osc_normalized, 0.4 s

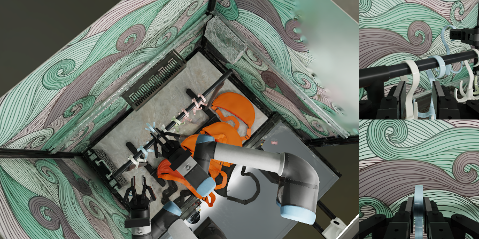R 608 107 728, 100 0 0, 0 -100 1, 10. L 523 287 678, 78 -63 0, -63 -78 0, 28. Camera 470 107 1645, 12 -11 -99, -69 -72 0

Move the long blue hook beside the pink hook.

[0.049, -0.364, 0.032, 0.000, 0.000, 0.000, 0.99, 0.000, -0.002, 0.001, 0.000, 0.000, 0.000, 0.33]
